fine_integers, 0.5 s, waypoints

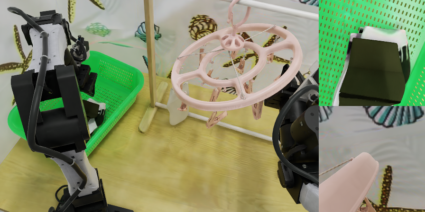R 322 -160 317, 97 10 20, 15 -96 -25, 13. L 274 366 153, 20 -3 -98, 3 -100 3, 81. Camera -222 12 780, 62 14 -77, 24 -97 1
32201,-16016,31671,-18184,1367,-22046,1310,27437,36556,15345,30949,448,3199,8121

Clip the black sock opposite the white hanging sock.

32205,-16051,31653,-18212,1414,-22036,897,28670,35758,9547,31355,-1290,344,9140
